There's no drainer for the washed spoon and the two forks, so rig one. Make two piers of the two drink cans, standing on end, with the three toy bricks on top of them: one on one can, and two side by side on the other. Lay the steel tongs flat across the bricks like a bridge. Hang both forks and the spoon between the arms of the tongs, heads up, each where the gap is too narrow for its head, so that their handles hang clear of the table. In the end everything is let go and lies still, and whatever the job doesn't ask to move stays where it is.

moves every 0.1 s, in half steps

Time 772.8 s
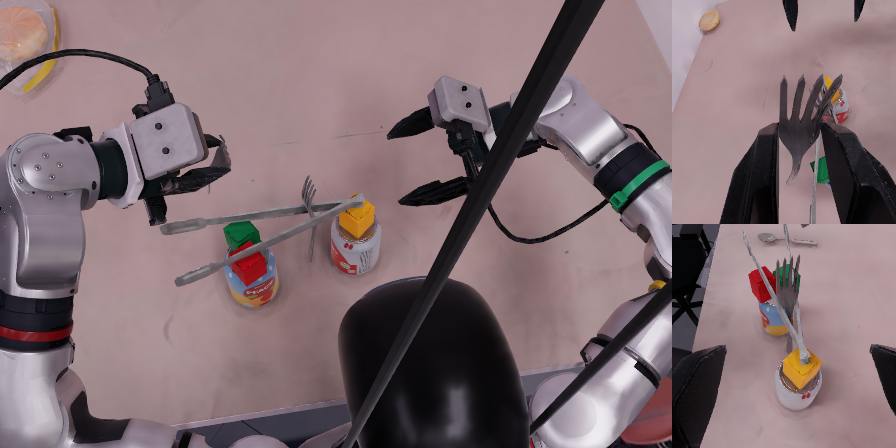C561 R516670361412547489487498599083e579647325 L474647347569552550535536414024e441646286

L521478505481492475490
L518484502482492479490
L520486503482492479490
L522484503482492479490
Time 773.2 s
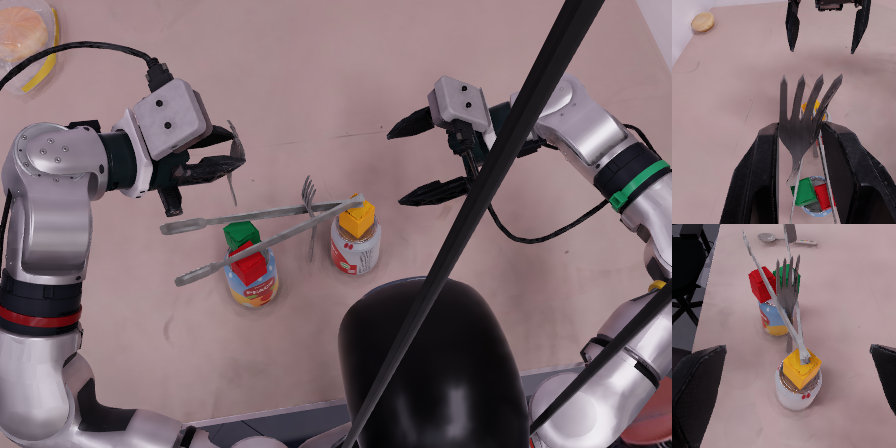C561 R516670361412547489487498599083e579647325 L477645349574548548543521412024e443645289

L514486501487494487490
L515488499487494487490
L516490500485494486490
L520490501481494483490
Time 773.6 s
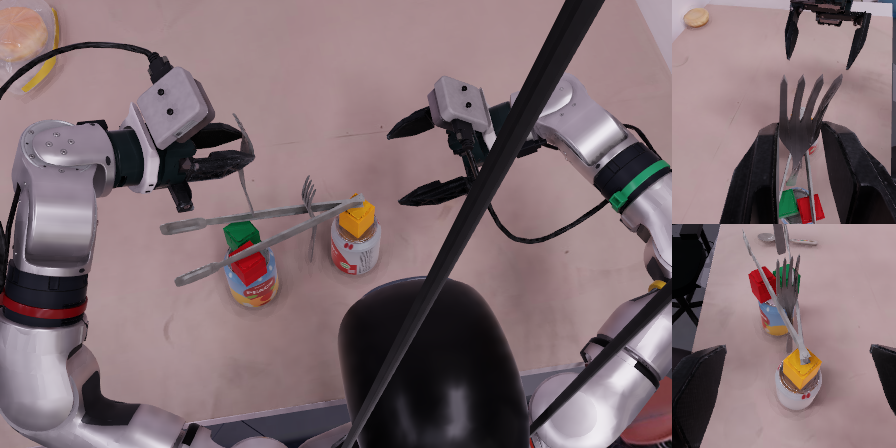C561 R516670361412547489487498599083e579647325 L479645349576546546548508413024e443645291

L516488502485496486490
L511488498492498492490
L507490497
L505488495
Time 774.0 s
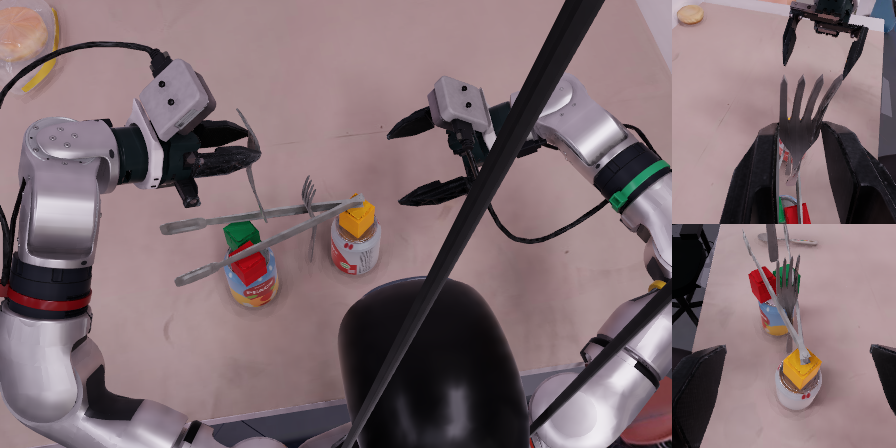C561 R516670361412547489487498599083e579647325 L480645350577545545549501413024e444645292

L505488495
L505488495
L505488495
L503494497
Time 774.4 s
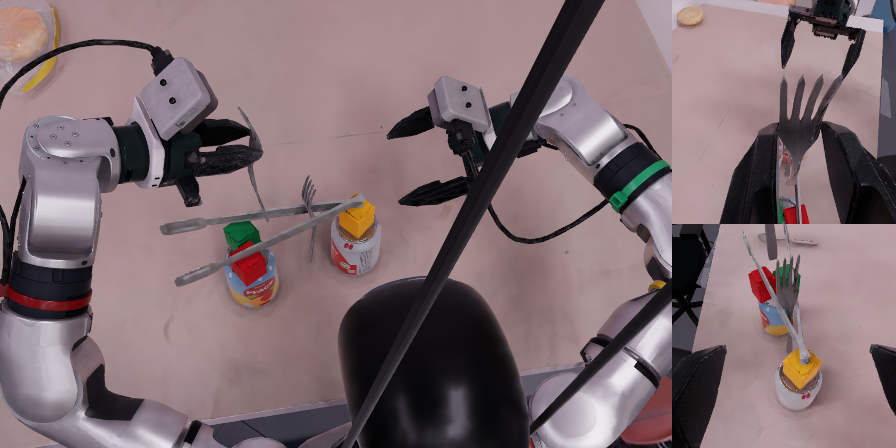C561 R516670361412547489487498599083e579647325 L481644350578545545549502413024e444644292

hold
hold
hold
hold
